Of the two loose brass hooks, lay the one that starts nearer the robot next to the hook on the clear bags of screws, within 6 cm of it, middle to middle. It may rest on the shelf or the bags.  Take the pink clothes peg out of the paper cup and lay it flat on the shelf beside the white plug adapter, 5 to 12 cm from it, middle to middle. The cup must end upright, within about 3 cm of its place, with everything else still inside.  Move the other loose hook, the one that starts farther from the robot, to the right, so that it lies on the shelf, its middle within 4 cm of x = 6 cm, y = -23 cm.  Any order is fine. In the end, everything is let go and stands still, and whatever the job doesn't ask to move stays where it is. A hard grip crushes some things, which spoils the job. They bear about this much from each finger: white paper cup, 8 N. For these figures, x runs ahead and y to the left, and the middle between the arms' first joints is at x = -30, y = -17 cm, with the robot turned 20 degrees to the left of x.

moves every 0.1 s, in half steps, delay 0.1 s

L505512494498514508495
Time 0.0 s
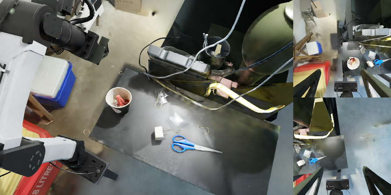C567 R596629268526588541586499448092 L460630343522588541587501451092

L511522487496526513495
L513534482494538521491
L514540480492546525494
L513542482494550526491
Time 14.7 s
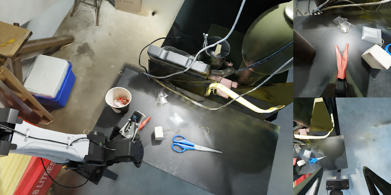C567 R596629268526588541586499448092 L488701302541570559582501443017

L496504498
L499504497
L499504497
L499504497
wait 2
L499502497500500500514
L499502497500500500513
L500502500500500500511
L504494502
L504494502
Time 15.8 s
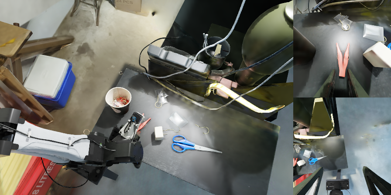C567 R596629268526588540586499448092 L487702302540571559582502443029

L504496502
L508476502500502500500
L512456504
L532426503496510504496
L554400504492516503500
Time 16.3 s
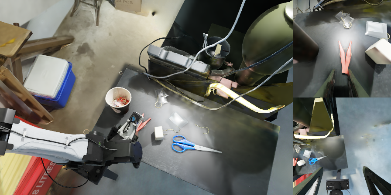C567 R596629268526588540586499448092 L485701302536574557581506442029

L572400504487526507495
L573416501482534513500
L566442497480540521500
L563458495479544525500
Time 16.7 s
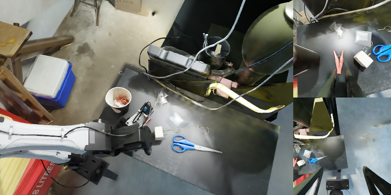C567 R596629268526588540586499448092 L492689303534581548575508434024

L559468494479546525500
L560468496478546522500
L557474497480546521495
L556476499480544521495
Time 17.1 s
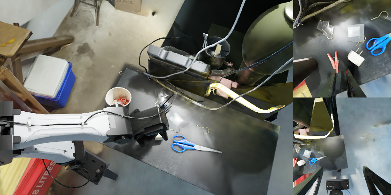C567 R596629268526588540586499448092 L498687302524592531559511420022

L556480499482544522500
L557484502482542522500
L554488504482542522500
L553492506482540522500
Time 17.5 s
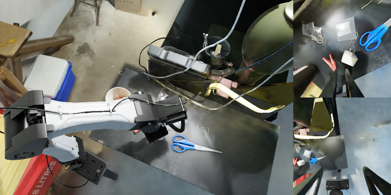C567 R596629268526588540586499448092 L504687301510598516540510409019

L552496508482540522500
L554500509482540522500
L551506510485536521500
L548510511487532518500
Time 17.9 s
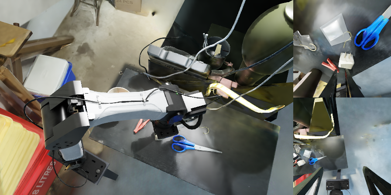C567 R596629268526588540586499448092 L509688301492600505521506403019

L542508510488526514500
L536508509492520507500
L532506507496514500500
L526504506496510498500
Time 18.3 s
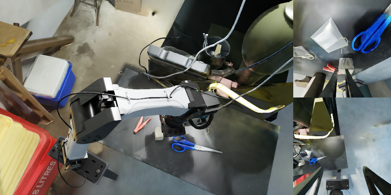C567 R596629268526588540586499448092 L513692302481598500510502400019

L527504504498510499500
L527506504497508501500
L525508504497508501500
L521504506498506499500
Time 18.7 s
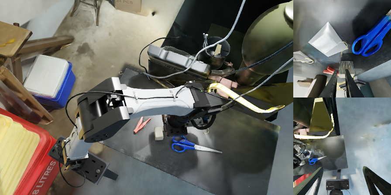C567 R596629268526588540586499448092 L515694302478597499507501400019

L520496505500506496500
L520492505499504493500
L520492505499504493500
L518492504501504494500
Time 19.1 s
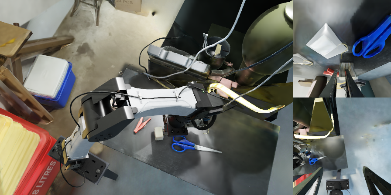C567 R596629268526588540586499448092 L515695302476597499506500400019

L518492504501504494500
L515494505
L510496503
L506498501
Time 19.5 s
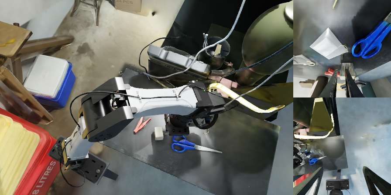C567 R596629268526588540586499448092 L517694303478598500504501400019

hold
hold
hold
hold
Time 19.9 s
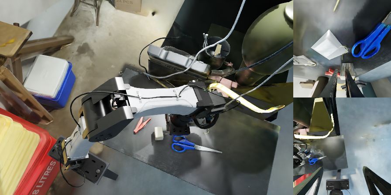C567 R596629268526588540586499448092 L517694303479598500504501400019

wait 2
L500506500499498502494
L500514500498498504494
L501522498498498508500
L501526498500498509500
L501526498500498509500
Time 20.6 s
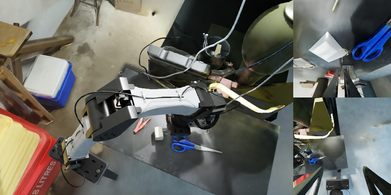C567 R596629268526588540586499448092 L518697303477597499504500400014

L497522496500498509500
L499514497501498507500
L499512497501498507500
L499512497501498507500
